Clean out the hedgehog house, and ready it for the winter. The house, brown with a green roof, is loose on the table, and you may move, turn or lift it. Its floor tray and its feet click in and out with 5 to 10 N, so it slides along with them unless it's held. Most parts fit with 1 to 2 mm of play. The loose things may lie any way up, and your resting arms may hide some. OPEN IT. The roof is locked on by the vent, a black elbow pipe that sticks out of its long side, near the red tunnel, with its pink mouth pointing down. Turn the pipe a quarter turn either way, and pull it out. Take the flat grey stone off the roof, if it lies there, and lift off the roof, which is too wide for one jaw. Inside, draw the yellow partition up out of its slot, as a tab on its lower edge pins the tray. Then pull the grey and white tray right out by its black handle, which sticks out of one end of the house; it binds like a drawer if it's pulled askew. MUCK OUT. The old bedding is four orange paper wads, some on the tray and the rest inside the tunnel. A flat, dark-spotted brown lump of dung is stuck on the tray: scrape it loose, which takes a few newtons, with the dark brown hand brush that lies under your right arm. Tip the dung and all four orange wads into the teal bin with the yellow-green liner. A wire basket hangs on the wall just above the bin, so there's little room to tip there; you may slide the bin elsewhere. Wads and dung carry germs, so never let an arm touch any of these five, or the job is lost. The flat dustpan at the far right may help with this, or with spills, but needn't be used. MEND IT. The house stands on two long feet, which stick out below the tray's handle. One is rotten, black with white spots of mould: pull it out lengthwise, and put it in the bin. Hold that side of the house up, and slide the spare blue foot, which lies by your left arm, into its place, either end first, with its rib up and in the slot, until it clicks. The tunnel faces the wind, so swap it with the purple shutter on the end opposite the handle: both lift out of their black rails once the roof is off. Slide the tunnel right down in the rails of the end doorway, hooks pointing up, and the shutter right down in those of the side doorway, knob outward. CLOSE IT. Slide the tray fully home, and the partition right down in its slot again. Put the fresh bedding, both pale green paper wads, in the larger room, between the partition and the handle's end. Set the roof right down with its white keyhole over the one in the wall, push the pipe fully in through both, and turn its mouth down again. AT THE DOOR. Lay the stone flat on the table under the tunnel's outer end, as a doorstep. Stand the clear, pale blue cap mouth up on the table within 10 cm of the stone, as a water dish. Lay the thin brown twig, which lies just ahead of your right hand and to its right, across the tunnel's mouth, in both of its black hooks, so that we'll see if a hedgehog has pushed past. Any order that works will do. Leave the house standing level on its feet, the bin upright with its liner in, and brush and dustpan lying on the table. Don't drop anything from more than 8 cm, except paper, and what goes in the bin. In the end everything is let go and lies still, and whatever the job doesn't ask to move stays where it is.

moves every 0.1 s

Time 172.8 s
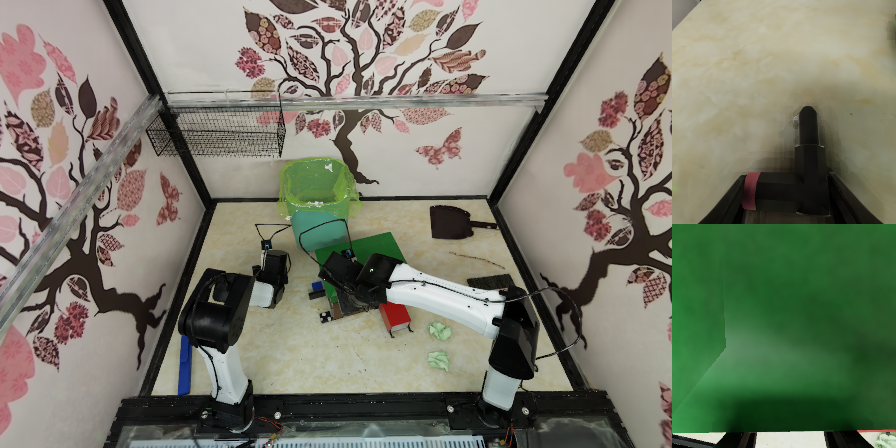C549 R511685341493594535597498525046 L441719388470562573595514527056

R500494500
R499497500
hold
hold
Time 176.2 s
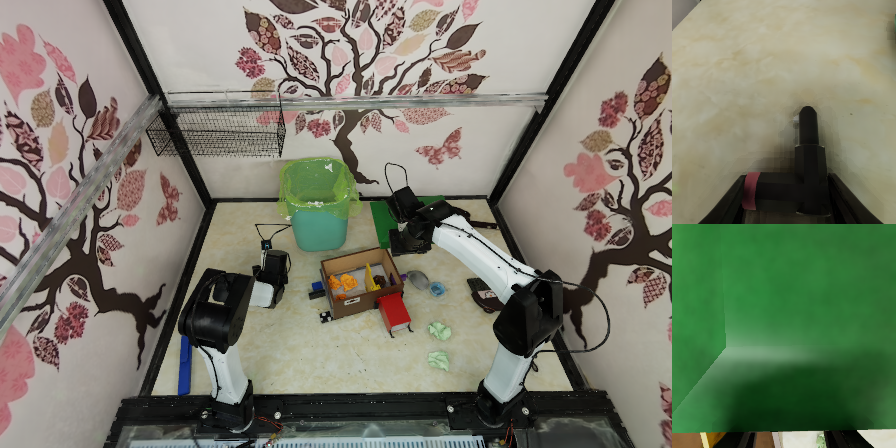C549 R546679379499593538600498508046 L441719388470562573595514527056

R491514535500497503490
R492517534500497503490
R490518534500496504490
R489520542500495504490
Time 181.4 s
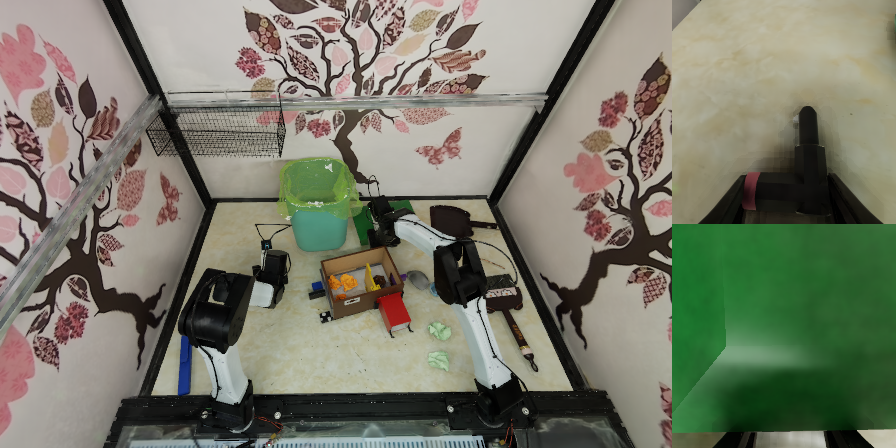C549 R537721412494593537599500517046 L441719388470562573595514527056

R501499500500501500524 L500500500500500500525
R500498500500501500524 L500500500500500500525
R500499500500500500521 L500500500500500500522
R501499498
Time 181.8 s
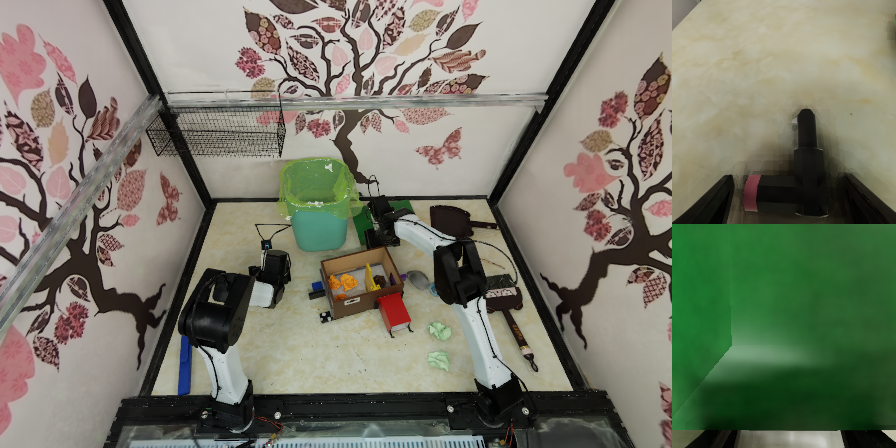C549 R536721413493593537598501517068 L441719388470562573595514527080

R502499499
R502499499
R502499499
R501499498
R501499498
R502499499
R502488497 L503489495
R502476494 L505478489
R506457495500497500500 L514461483500499498507
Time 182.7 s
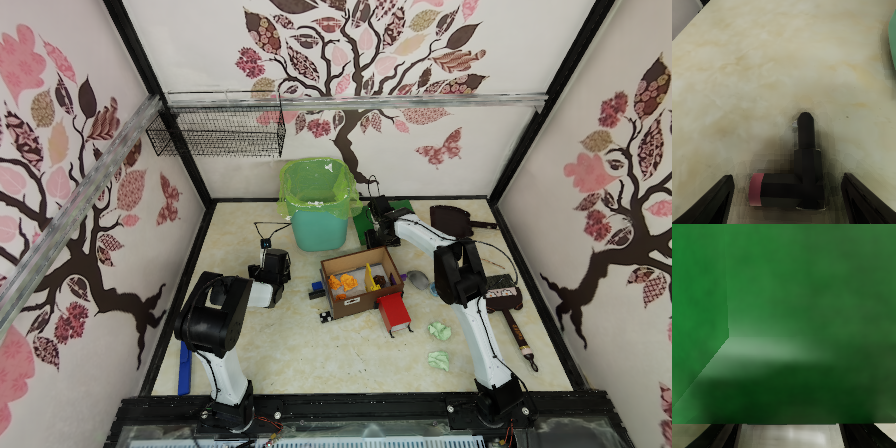C549 R537719412493593535598500518068 L441714387470561574595513527081

R510438498501494501500 L524451479499498496507
R513440501502489502500 L531460482497497495500
R519453500501486502500 L531470488495495494500
R522472496499483501500 L529481491494494493500
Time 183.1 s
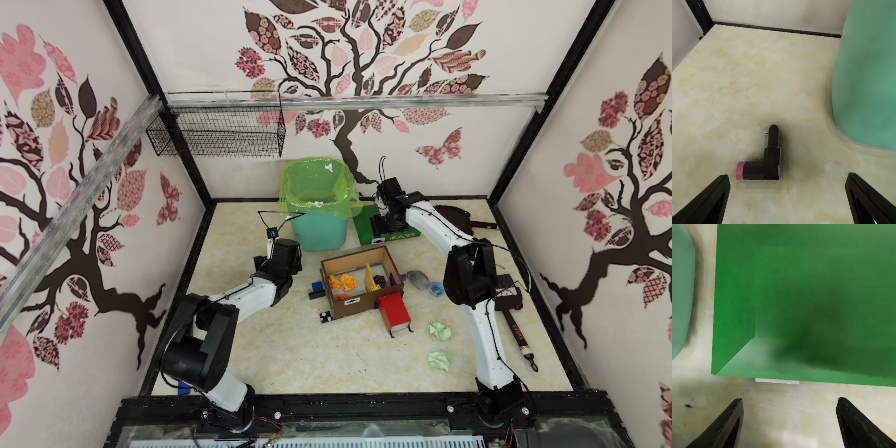C549 R540702414488591539597502525068 L453698385475559576596506527086

R515488494497486500500 L518492490493494495500
R511491492498484501500 L520491490494494495500
R510487490499483501500 L524486491495494495500
R512483489501481502500 L533480493496495494500
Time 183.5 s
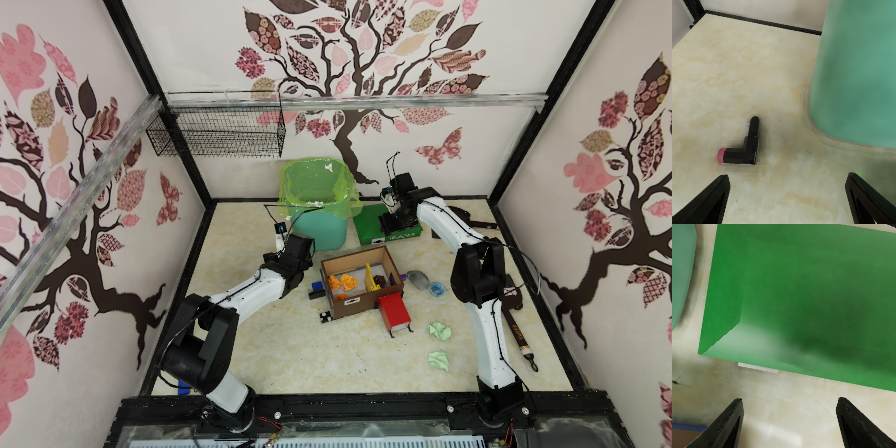C549 R546699414483592536593502538068 L462693384477563574596500529086

R510486488500485502500 L524486494496496496500
R514491484500485501500 L523493493494496498500
R514495479499483501500 L524500491491496499500
R515496474499481501500 L534498492491498499500
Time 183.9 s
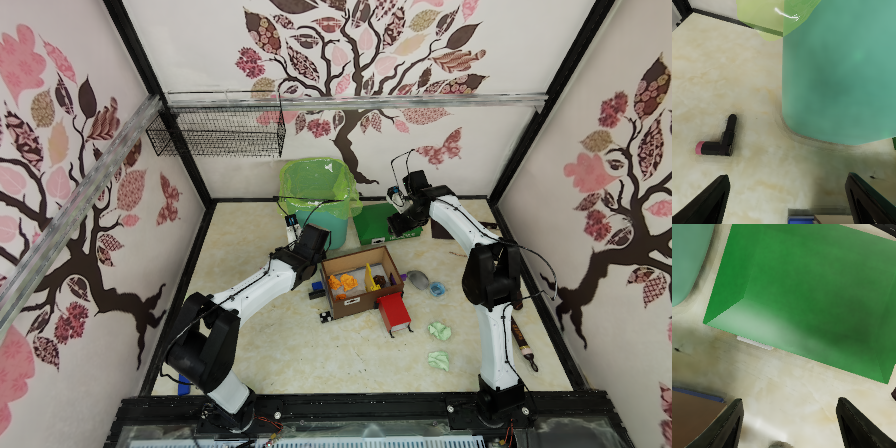C549 R551696409478591534587503550068 L473686385481565573595495530086

R510494482501485502500 L526500493493498499500
R511493478502485502500 L525502492492499500500
R511495473502483502500 L526506491490499501500
R514497465502481502500 L536505491490501501500
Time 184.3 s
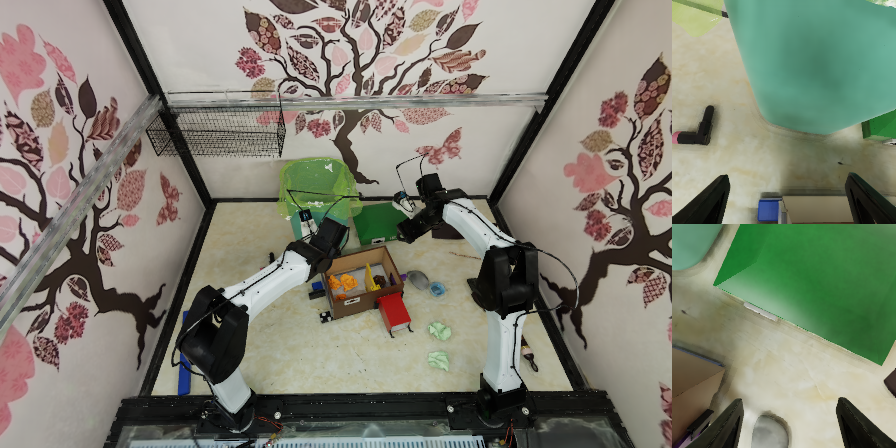C549 R557694402473591530579503561068 L484683384485569571596492528086

R510496475502485502500 L528506491491501501500
R511497474503485503500 L527507487491501501500
R510500470503484503500 L528508485490501501500
R514504460501482503500 L537507483489502501500
